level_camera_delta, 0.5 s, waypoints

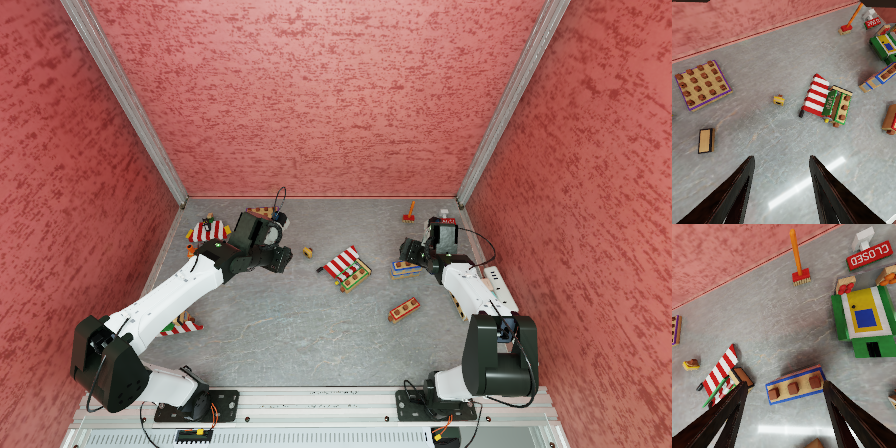R 252 768 519, -14 74 66, 94 30 -14, 78. L -146 699 464, 32 77 56, 89 -5 -44, 57. Camera 893, 1 77 63, 100 -1 0

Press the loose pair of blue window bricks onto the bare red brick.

R496506497461540522492 L500500500500500500501
